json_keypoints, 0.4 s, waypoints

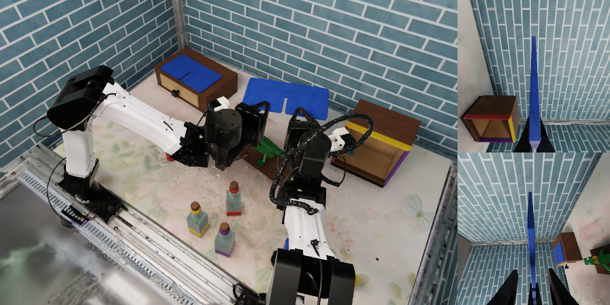R 369 -132 276, 86 51 -4, -4 -2 -100, 36. L 359 -44 274, 100 1 -1, 1 1 100, 5. Camera -164 -296 817, 51 35 -78, 57 -82 0
{"right": {"points": [265.7, -192.3, 280.6, 370.2, -131.1, 303.4, 368.0, -132.0, 247.9]}, "left": {"points": [238.6, -45.3, 275.4, 358.7, -44.2, 286.3, 358.4, -44.4, 261.3]}}

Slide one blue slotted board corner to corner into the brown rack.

{"right": {"points": [280.4, -182.1, 279.6, 383.8, -120.0, 301.8, 382.8, -120.8, 251.6]}, "left": {"points": [238.6, -45.4, 275.0, 358.8, -44.4, 283.1, 358.5, -44.5, 263.1]}}
